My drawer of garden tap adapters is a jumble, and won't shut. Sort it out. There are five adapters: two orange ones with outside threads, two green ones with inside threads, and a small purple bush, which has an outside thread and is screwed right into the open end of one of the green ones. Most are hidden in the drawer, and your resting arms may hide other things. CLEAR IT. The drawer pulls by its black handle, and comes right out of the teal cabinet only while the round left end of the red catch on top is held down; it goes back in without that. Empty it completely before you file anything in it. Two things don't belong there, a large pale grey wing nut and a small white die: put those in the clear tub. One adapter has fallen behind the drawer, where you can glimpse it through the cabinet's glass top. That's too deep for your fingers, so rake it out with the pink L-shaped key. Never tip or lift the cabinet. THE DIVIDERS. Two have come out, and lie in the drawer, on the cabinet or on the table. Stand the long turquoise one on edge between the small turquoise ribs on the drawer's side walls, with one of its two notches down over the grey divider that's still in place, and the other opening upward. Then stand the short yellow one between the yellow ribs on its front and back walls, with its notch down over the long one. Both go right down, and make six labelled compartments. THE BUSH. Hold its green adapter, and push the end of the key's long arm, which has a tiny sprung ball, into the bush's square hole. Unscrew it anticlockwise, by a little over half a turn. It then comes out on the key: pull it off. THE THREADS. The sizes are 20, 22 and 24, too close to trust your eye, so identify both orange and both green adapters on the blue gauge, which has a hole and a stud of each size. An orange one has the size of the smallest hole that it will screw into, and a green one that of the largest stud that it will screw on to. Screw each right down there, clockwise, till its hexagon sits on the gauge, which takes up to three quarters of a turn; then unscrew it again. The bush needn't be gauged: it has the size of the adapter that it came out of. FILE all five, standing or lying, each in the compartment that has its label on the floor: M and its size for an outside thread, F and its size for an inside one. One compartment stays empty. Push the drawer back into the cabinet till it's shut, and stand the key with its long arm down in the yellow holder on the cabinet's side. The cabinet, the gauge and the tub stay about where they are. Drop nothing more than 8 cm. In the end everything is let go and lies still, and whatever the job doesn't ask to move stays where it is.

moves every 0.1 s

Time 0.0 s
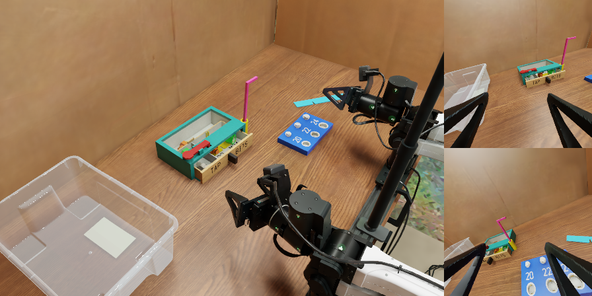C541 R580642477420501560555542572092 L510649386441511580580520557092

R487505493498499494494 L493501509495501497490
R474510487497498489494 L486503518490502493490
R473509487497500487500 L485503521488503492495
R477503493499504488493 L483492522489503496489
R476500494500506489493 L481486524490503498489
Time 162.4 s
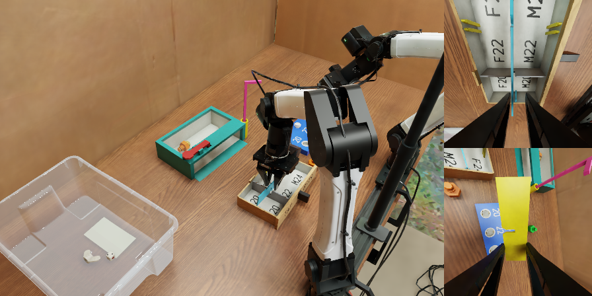C541 R576654486439578514445446564033 L531677412496599489581497442024

L489499499501501503500
L490498500501501503500
L491498500
L491497500
L491497500
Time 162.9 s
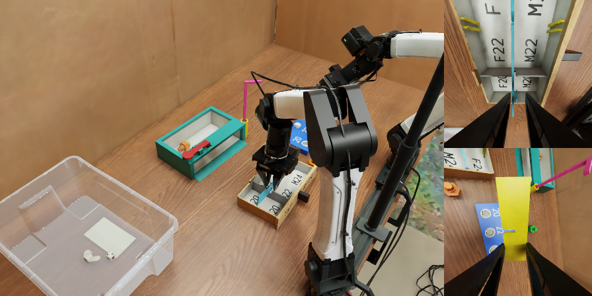C541 R576654486439578514445446564033 L531677412495599489581498441024

L492497501
L495497501
L498498501
L499498501
hold
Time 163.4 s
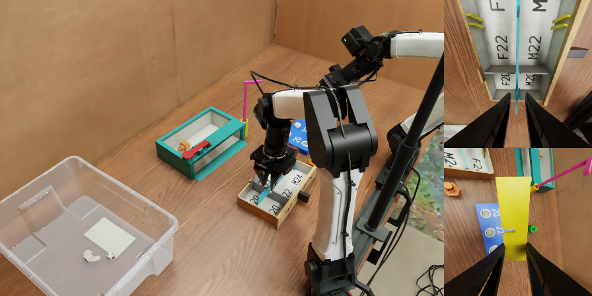C541 R576654486439578514445446564033 L529676412493599490581499441024

hold
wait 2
L499503501
L497506501501500501500
L497506500
L499508497
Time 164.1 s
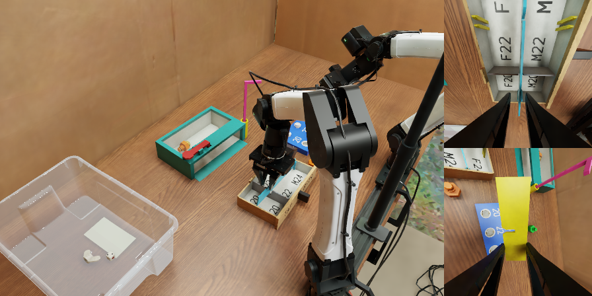C541 R576654486439578514445446564033 L528677413492599492581501441024

L500508497
L501507497
L501506497
L501505497
L501505497
L501505497
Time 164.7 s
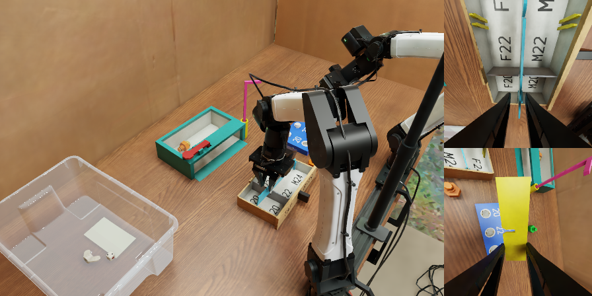C541 R576654486439578514445446564033 L528678413492599492581502441024

L501504498
L501503498
L501503498
L500503498
L500503499
L500503499
L500503499
L500503499
L500502499
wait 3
